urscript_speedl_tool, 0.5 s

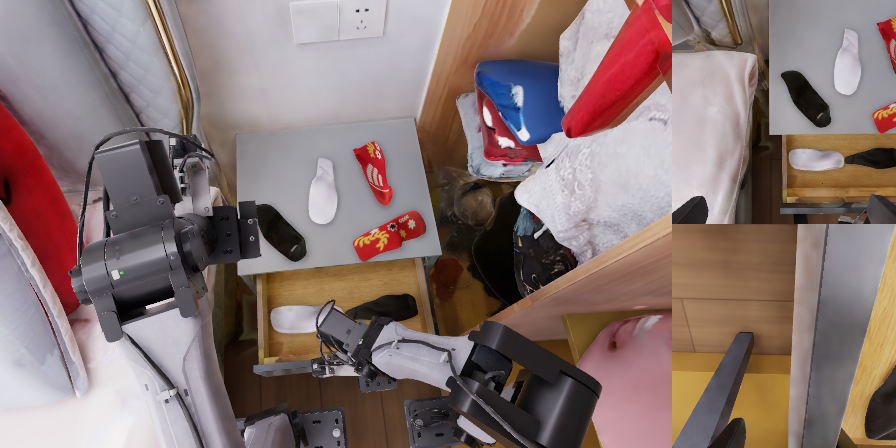R 59 880 73, 4 100 -1, -12 1 99, 45. L -173 518 216, -6 86 50, 100 1 10, 92. Camera 844, -2 92 39, 100 2 0

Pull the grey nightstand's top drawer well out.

speedl(in_tool([0.001, 0.003, -0.002, -0.01, 0.01, -0.01]), a=5) # right
rq_move(131) # right
speedl(in_tool([0.000, 0.000, 0.000, 0.00, 0.00, 0.00]), a=5) # left
rq_move(0) # left
